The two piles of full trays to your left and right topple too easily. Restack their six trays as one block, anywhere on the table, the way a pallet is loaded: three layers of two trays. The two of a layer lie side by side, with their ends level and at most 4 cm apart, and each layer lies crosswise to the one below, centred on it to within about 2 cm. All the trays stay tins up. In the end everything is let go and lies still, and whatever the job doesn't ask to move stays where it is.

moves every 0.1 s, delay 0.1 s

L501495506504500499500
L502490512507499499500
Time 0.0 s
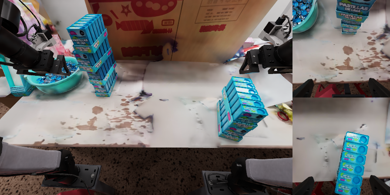C548 R590565336503587549600499495092 L413568343501589546600501496092

L505477524515499498500
L508466533521499498500
L511453541527500497500
L513442546532501497500
L515435547534501497500
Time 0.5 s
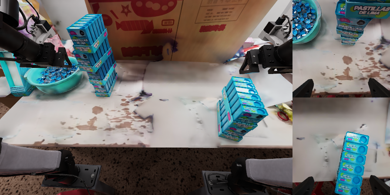C548 R590565336503587549600499495092 L415560353501578562600501497092

L516433547535502497500
L516430547535502496500
L515428547535501496500
L515425550536501496500
L515423551536501497500
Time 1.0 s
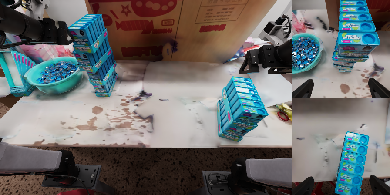C548 R590565336503587549600499495092 L420543367504555583600501494092

L513433550535500497500
L512443548533499497500
L509454541530498497500
L507470536524498497500
L505481531518498498500
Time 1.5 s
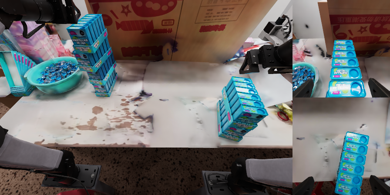C548 R590565336503587549600499495092 L426528385508524597600500492092

L504486526515499498500
L503487521513499498500
L502487514511499498500
L502489510508499499500
L502492508506499499500
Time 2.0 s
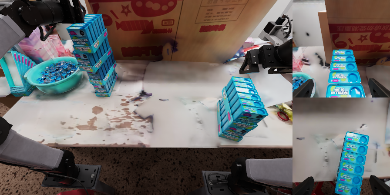C548 R590565336503587549600499495092 L428528392508515599600500491092

L502497508504499499500
L502501508
L502503508502499499500
L502502507
L501498506
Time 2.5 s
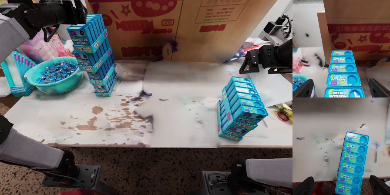C548 R590565336503587549600499495092 L428530394509515599600500491092

L500496504503499499500
L500494504503499499500
L500494504503499499500
L500494503503499499500
L500493503503499499500
L500493502503499499500
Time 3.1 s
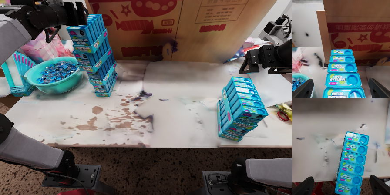C548 R590565336503587549600499495092 L428530395509515599600500491092

L500494502
L500495501
L500496500
L500496499
L500497499
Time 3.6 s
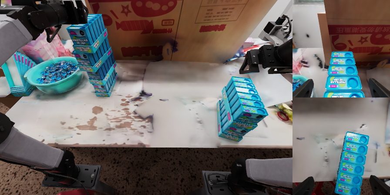C548 R590565336503587549600499495092 L428529395508513599600500492092

L500498499
L500498499
L500498499
L500498499
L500498499
L500498500
L500498500
L500498500
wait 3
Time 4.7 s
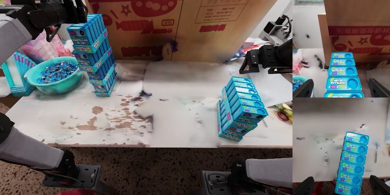C548 R590565336503587549600499495092 L428529395508512599600500492092

hold
L503502500
L505503500499501500500
L505506500
L504510501498501500500
L502518502496501501500
L502526503494500501500
L502535503492500501500
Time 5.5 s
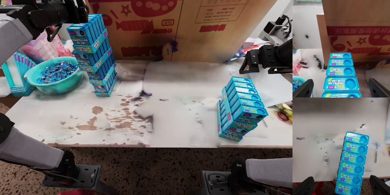C548 R590565336503587549600499495092 L430529395509513599600500491092

L501543504490500501500
L500546503489500501500
L499545502490500501500
L499546500489499501500
L498546498490498501500
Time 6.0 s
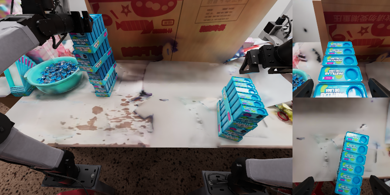C548 R590565336503587549600499495092 L430542396509523597600499491092

L498539495491498501500
L499534493492498501500
L499522493495499501500
L500519493496500501500
L501515493496500500500
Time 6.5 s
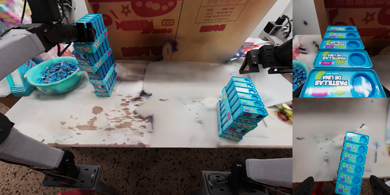C548 R590565336503587549600499495092 L429549396507529596600500493092

L501513494497500500500
L501512494497501500500
L501512494497501500500
L502512493496501500470
L502510493496501500470
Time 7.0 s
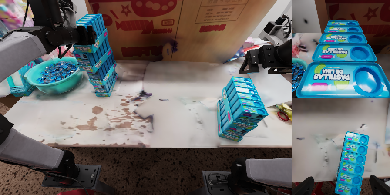C548 R590565336503587549600499495092 L429552395506531595600500494082

L501500494495501500481
L501491493494501501481
L501473495496501500481
L501458499500501500490
L501462502503501500490
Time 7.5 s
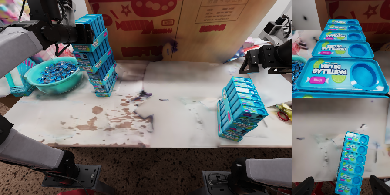C548 R590565336503587549600499495092 L429551394506536593600500494082

L501467503506501500490
L501469502508501499490
L501470503509501499490
L501470503509501499490
L501470503509501499490
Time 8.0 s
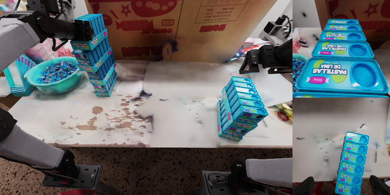C548 R590565336503587549600499495092 L429549394506539592600500494082

L501470503509501499490
L501472504509501499490
L501476503509501500490
L501481503508501500490
L501485503507500500490
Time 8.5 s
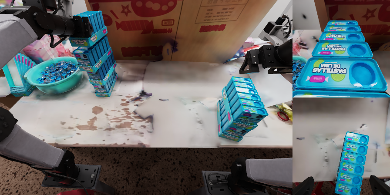C548 R590565336503587549600499495092 L429546394506537593600500493082

L501486503506500500490
L500487502506500500490
L500490501504500500490
L500494500
L500497499
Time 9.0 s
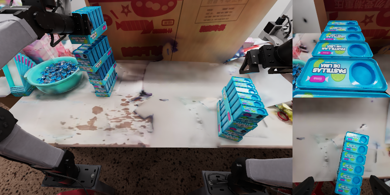C548 R590565336503587549600499495092 L430542395507533594600500493082

L499498499
hold
hold
hold
hold
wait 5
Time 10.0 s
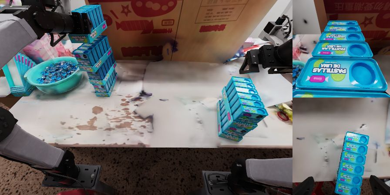C548 R590565336503587549600499495092 L430542395507532595600500493082

L500501499
L500502499
L500502499
L502500497499498500490
L504497496500496500490
L515491491501494500490
L526485486502493500490
L519487486502493500490
